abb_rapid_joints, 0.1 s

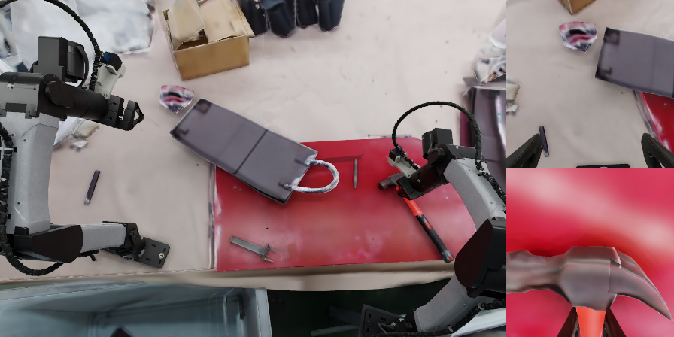R joints 8 117 88 -61 0 -34, 378 -336 40, -1 1 -100, 66 -75 -1, 22. L joints 12 77 98 -84 7 12, 276 424 295, 45 -2 -89, -3 -100 1, 93. Camera 1 5 884, 35 13 -93, 29 -96 -2
T_ROB_R: MoveAbsJ [7.5,116.8,87.6,-61.1,-0.3,-33.8], vmax, fine, tool0;
T_ROB_R: g_MoveTo 22.3;
T_ROB_L: MoveAbsJ [12.2,77.3,97.5,-84.0,7.0,12.4], vmax, fine, tool0;
T_ROB_L: g_MoveTo 93.2;

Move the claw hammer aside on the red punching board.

T_ROB_R: MoveAbsJ [7.5,115.0,92.1,-67.6,-0.3,-33.8], vmax, fine, tool0;
T_ROB_R: g_MoveTo 0.0;
